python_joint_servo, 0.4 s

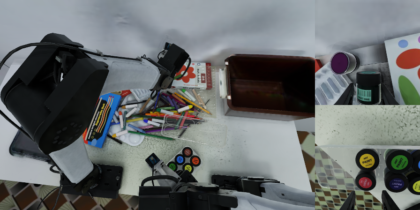R joints 93 72 40 -48 0 48, -13 -24 61, -1 16 -99, 71 -70 -12, 40. L joints -36 114 64 -13 -30 -17, 396 57 23, 60 18 -78, -12 -95 -30, 39. Camera 50 2 557, 36 8 -93, 8 -100 -5
right.servo_j([1.629, 1.263, 0.694, -0.846, 0.002, 0.841])
right.gripper.move(0.040)
left.servo_j([-0.626, 1.994, 1.109, -0.231, -0.519, -0.288])
left.gripper.move(0.039)

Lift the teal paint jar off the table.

right.servo_j([1.628, 1.261, 0.693, -0.846, 0.002, 0.841])
right.gripper.move(0.060)
left.servo_j([-0.626, 1.995, 1.109, -0.231, -0.518, -0.288])
left.gripper.move(0.026)
